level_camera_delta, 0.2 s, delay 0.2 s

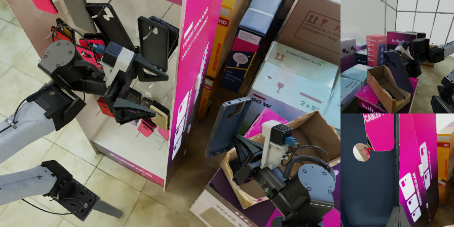R 153 548 201, -47 23 85, 86 31 39, 2. L -27 450 262, 96 -5 -26, -27 -9 -96, 91. Camera 809, 0 90 44, 100 0 0

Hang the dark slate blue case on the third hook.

R472486496525471497498 L535500465509531502501
